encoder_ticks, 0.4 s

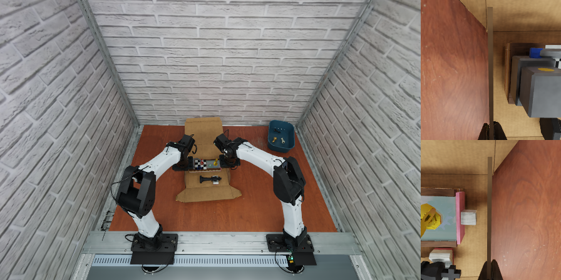R joints 40 118 98 -59 10 34, 359 -42 92, 24 -1 -97, 8 -100 4, 2. L joints -20 98 71 -51 -7 -24, 338 195 92, 22 4 -97, 8 -100 -2, 3. Camera -124 64 901, 63 -1 -78, 0 -100 1
2501,3396,3166,1378,2165,2432,2,1817,3168,2856,1470,1967,1770,3

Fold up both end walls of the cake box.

2500,3395,3145,1407,2167,2434,0,1819,3164,2837,1503,1962,1779,0
